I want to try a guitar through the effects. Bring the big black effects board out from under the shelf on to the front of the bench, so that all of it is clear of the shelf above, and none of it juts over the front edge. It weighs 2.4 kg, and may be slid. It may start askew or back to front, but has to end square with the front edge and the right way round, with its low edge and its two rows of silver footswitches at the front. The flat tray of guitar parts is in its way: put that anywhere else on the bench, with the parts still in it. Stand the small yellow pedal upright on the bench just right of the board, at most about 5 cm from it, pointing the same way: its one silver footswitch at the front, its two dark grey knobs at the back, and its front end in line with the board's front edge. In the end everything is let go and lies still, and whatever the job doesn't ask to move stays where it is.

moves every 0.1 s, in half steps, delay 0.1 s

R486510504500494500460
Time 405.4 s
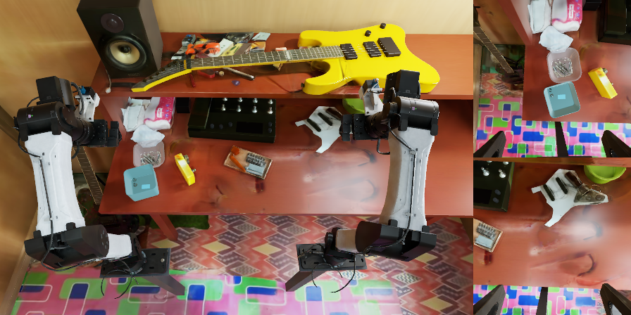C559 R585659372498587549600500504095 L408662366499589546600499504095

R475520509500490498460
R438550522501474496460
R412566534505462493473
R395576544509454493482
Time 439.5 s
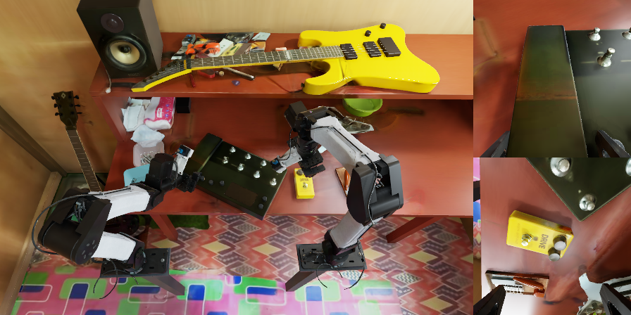C559 R556708372514599505465500594094 L460724375539563567587498451082

L487484508500490502500
R484502504500492502500 L489454506500492502500
R469502506498484502500 L487428506500492502500
R425504516495462507500 L467402494497488504512
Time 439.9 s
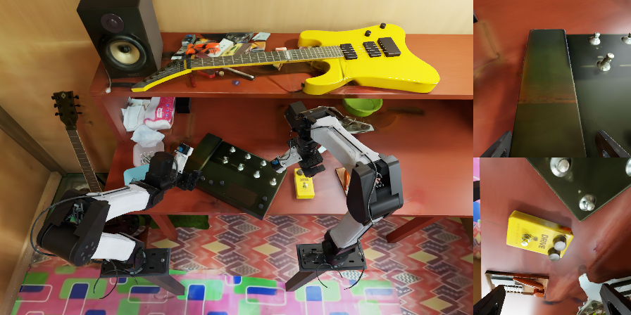C559 R556708372514599505465501594094 L460721376539562568588497452082

R388506523493442509500 L447400481487482508512
R362508524490430513500 L408424458472474514507
R355510521488424514500 L381448441460466517500
R359510518486424514500 L372470430454466518500
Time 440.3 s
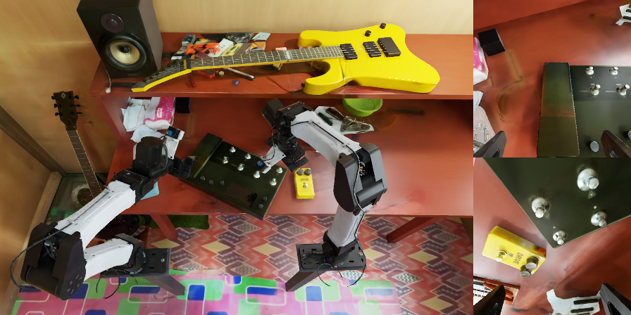C559 R538709377510599506440501580094 L454699377535559573591498458094

R363512516483424512500 L379480423452468518500
R374518508485438510500 L400488426456474516500
R383522503485450506500 L418490430462480515500
R401526497486468504500 L442500441469488512500
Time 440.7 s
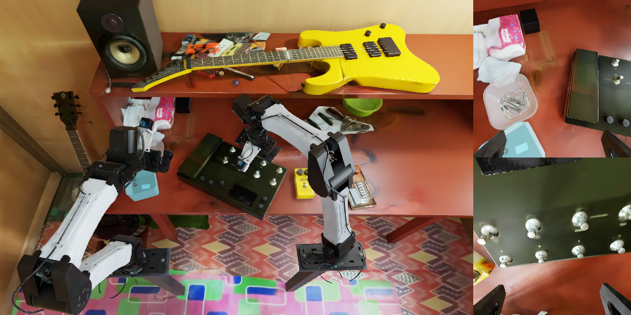C559 R515711383502600505417499555094 L437690372519571568597497475094

R413528497488480502500 L457502449475492509500
R434528492490490499500 L475506461483498508500
R449524493490494499500 L484504472489500506500
R468518488490498497500 L491504479493500505500
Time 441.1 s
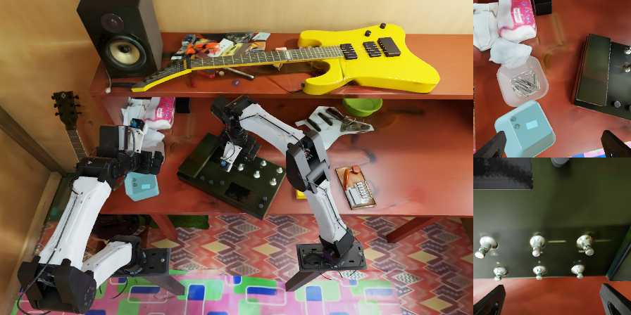C559 R500715386500600504411498545094 L432690367515578561598498480094

R480512486492500497500 L492500483495500505500
R492508483492500497500 L490498485
R498506482492500497500 L490496487
R500506484492500499500 L491496489
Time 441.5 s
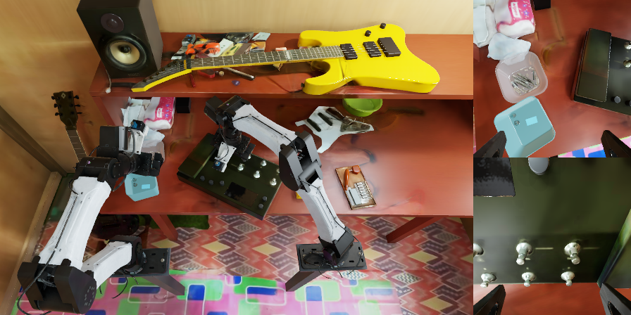C559 R496716386500600503411499545094 L432690366514579559598498479094

R502508486492500499500 L493498493
R502508486492500499500 L495498495
R502508486492500499500 L496500499
R502508488494500499500
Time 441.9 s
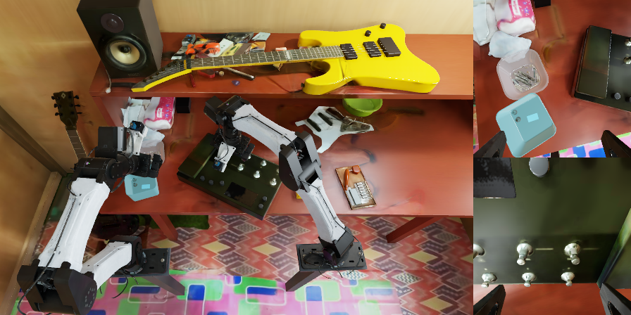C559 R496716386500600502411499545094 L431690365514580559598498479094

R501506490
R501506494
R501506494
R501506496
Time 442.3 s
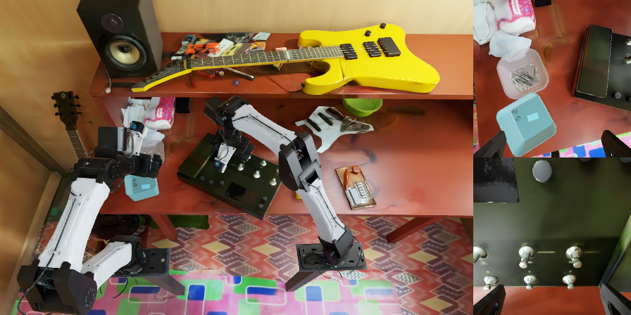C559 R496716385500600501411500545094 L431690365514580558598498479094

R501504496
hold
hold
hold
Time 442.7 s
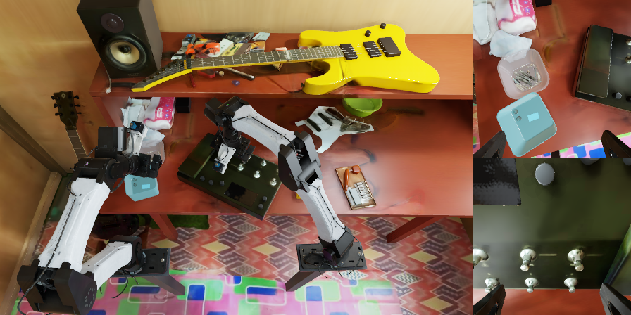C559 R496717384501600500411501545094 L431690365514580558598499479094

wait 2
R500508502
R500516502
R498532500
R492542503
R491540507504502503500
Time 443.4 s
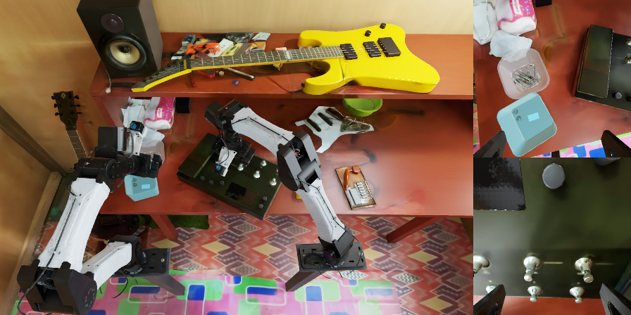C559 R498722382503600497411504545094 L431690365514580558598499479094

R485530510507502505500
R486518514507502507500
R489520511505502505500
R489520509504502503500
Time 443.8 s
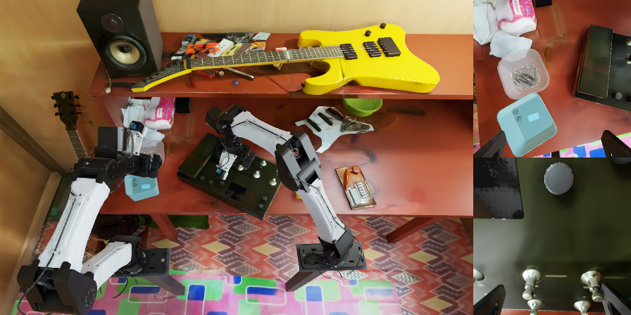C559 R498725382503600497411504545094 L431690365514580559598499479094

R489518511
R489518511
R489518511
R489518511
R489518511
R489518511
R489518511
R489520511
R489520511
R489518511
R489518511
R489520511
R485508512
R481494513
R481496513
R482496514505500505500
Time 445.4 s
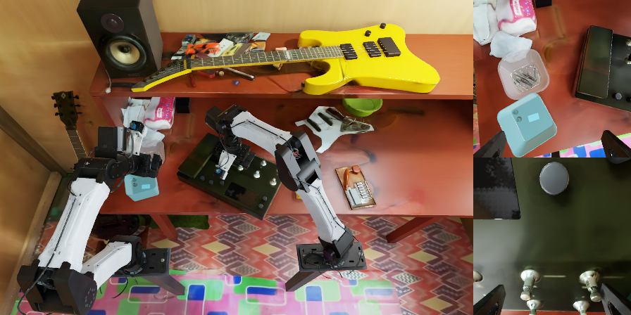C559 R497725382502600498411503546094 L431690365514580559598499479094

R489496509
R491500511504500503500
R493504509
R495510509
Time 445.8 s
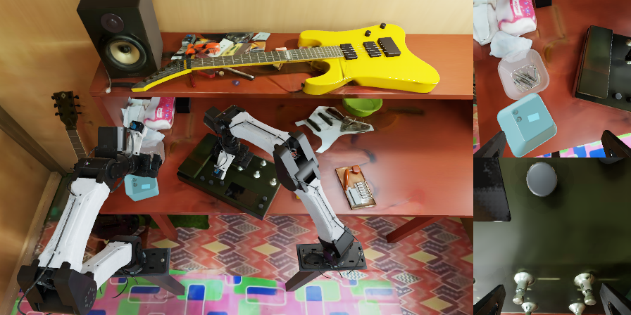C559 R496726383502600498411503546094 L431690365514580559598499479094

R497510506
R497508506
R495504509
R495500509
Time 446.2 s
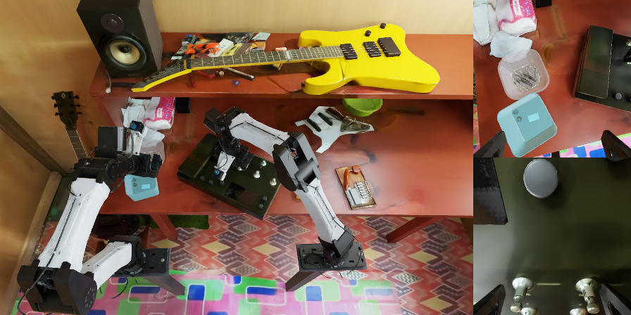C559 R496728383502600498411503546094 L431690365514580559598499479094

R495498509
R497498506
R497498506
R497498506
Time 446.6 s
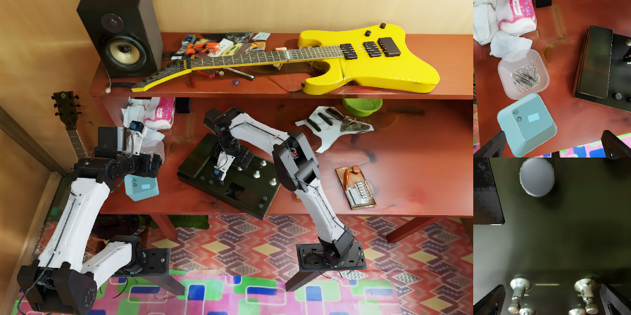C559 R496728383502600499411502546094 L431690365514580559598499479094

R499498504
R501498504
hold
hold
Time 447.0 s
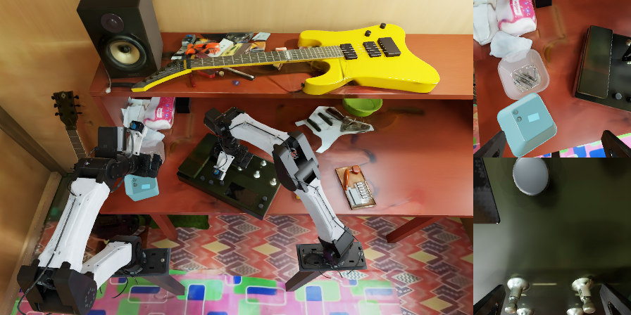C559 R495728383501600499411501546094 L431690365514580559598499479094

hold
R502498502500500500460
R500498500500500500460
R498498500500500502460
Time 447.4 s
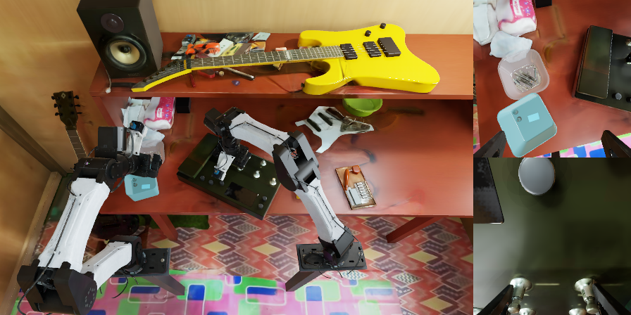C559 R496728383502600499411502546076 L431690365514580559598499479094

R496498503502500502460
R496498503502500502460
R496486503
R497476504
R497476504
R497476504
R497476504
R497476504
R499476504
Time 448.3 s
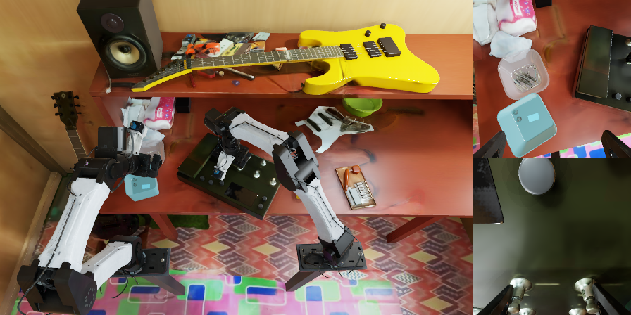C559 R496728383502600499411502546076 L431690365514580559598499479094

R498478502
R500478502
R500478502
R500478502
R500478500
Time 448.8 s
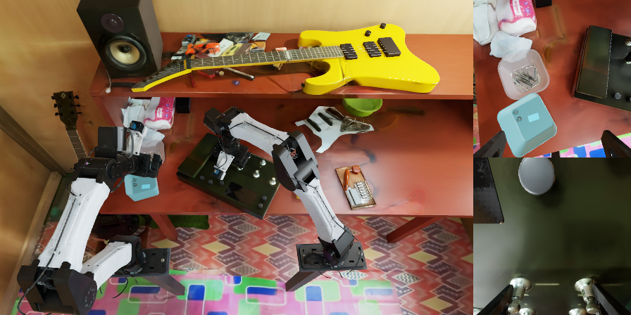C559 R495728383502600499411502546076 L431690365514580559598499479094

R500480500
R500480500
R500480500
R500480500
R500482500
R500482500
R500484500
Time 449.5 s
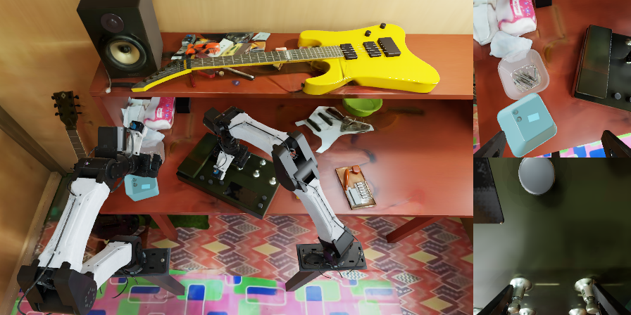C559 R495727383502600499411502546076 L431690365514580559598499479094

R498484500
R498486500
R498486498
R496488499
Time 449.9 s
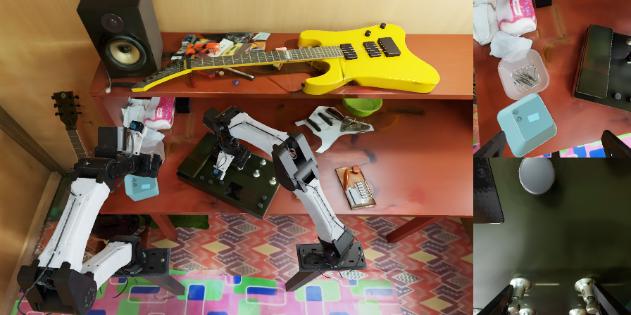C559 R496727383503600499411503546076 L431690365514580559598499479094

R498488500
R498488500
R498490500
R496490499
R496490499
R498490498
R498490500
R498490500
R498492498
R498492498
R498496500
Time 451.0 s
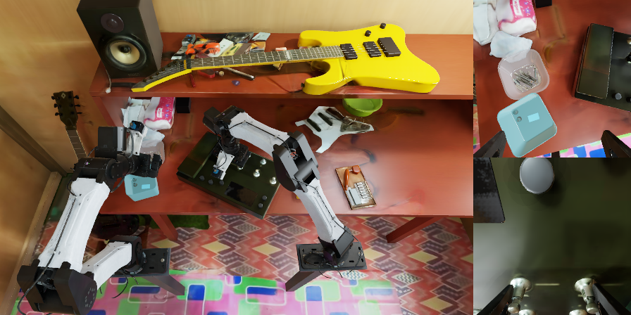C559 R496726383502600500411502546076 L431690365514580559598499479094

R498500500
R496504501
R496504501
R496504501
R498504500
R496504501
R496504501
R496504501
R498504500498502502490
R498504500498506502490
R500504500500512502490
R502504500500520502490
R504504499500532502490
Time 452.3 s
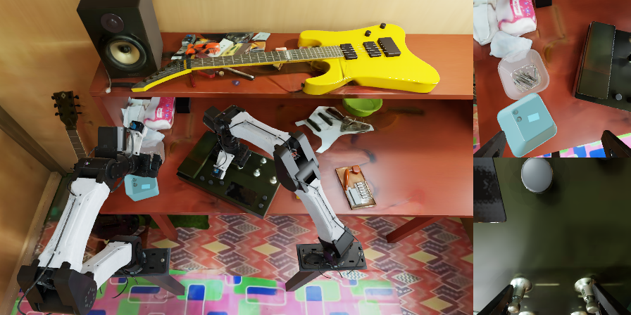C559 R496725383502600499411502546076 L431690365514580559598499479094

R506504503500542502490
R511502507502554500490
R515502510504562499490
R519504510504570497490
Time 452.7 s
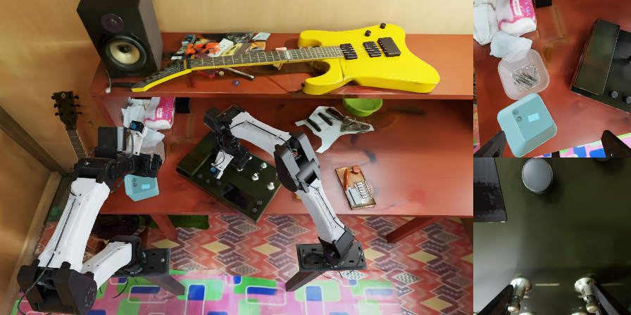C559 R496725382501600497419502559076 L431690365514580559598499479094

R520506512504574497490
R520508514504576497490
R522508515504576497490
R524510515504576497490
